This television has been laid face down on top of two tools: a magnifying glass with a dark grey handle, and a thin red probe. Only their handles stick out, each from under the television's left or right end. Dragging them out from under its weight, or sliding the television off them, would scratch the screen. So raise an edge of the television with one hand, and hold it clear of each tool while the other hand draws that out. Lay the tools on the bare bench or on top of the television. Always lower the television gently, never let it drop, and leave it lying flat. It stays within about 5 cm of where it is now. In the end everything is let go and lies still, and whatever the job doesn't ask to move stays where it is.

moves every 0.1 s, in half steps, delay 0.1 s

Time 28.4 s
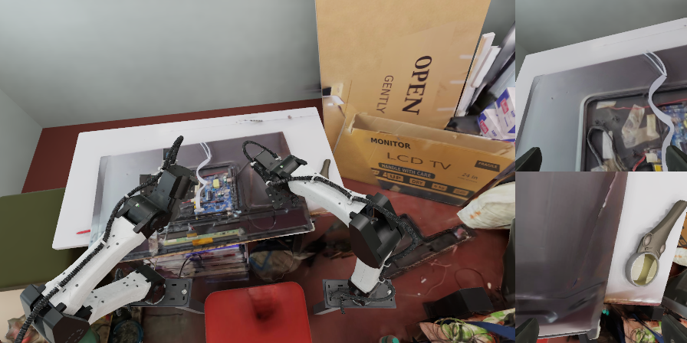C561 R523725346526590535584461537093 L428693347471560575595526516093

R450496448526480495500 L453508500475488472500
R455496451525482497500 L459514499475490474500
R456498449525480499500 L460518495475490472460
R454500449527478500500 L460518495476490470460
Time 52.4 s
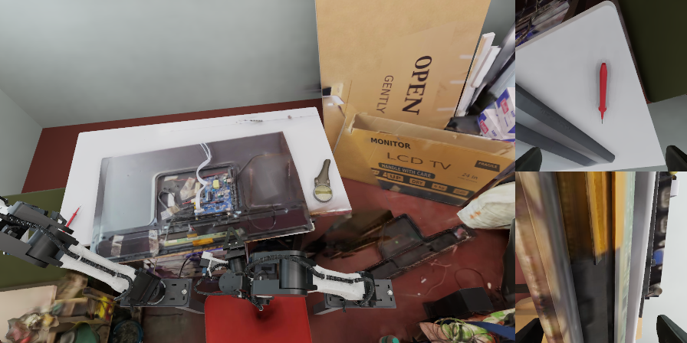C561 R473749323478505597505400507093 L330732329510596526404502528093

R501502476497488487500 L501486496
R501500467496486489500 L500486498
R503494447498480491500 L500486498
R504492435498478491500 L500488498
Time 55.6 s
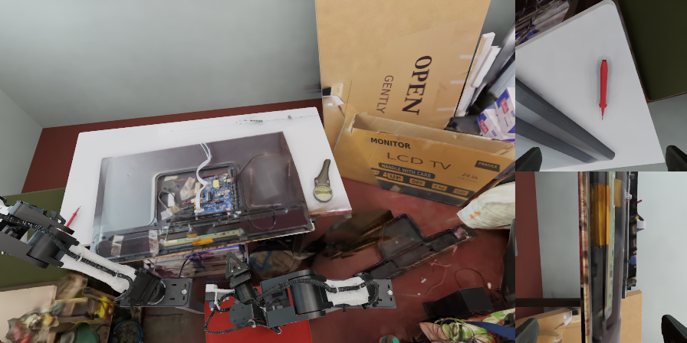C561 R474746302458507590500400508093 L330731329509596526404502528093

R502504500
R502504500
hold
hold
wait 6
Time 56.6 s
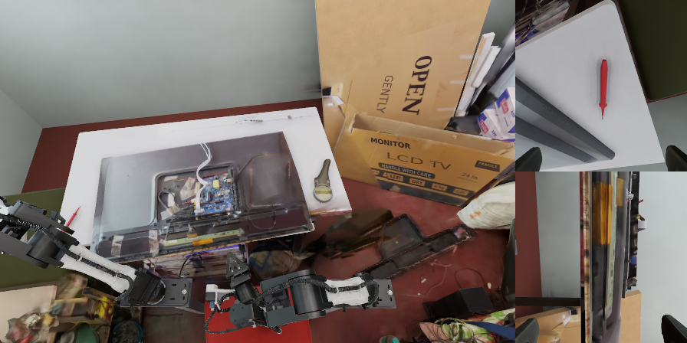C561 R474746302458508590499400508093 L330731328509596526404502528093

hold
hold
hold
hold
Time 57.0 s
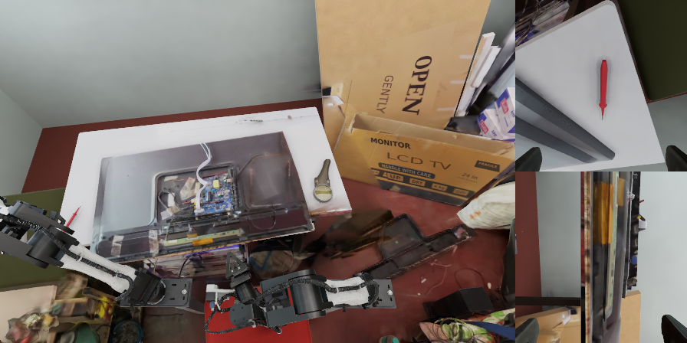C561 R474747302458508590499400508093 L330731328509596526404502528093

hold
hold
hold
hold
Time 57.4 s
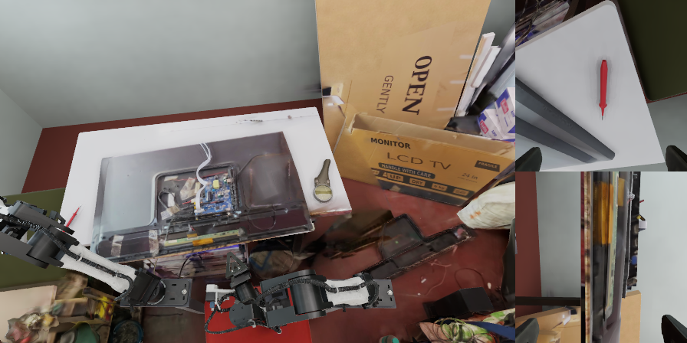C561 R474747302458508590499400508093 L330731328509596526404502528093

done
